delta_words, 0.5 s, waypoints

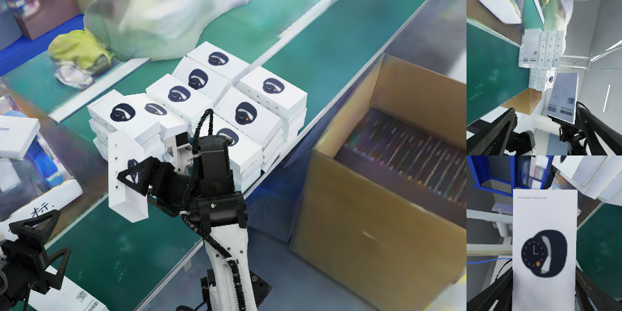R -187 658 458, -91 27 30, 33 93 15, 79. L -321 694 375, 36 25 90, 5 -97 25, 94. Camera 912, 0 78 63, 100 1 0

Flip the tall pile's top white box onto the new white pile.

R left 43 up 17 near 17 tipnear 6 ccw 8 tipleft 14 close 10 L right 9 up 35 away 25 tipaway 10 cw 2 tipright 4 close 1
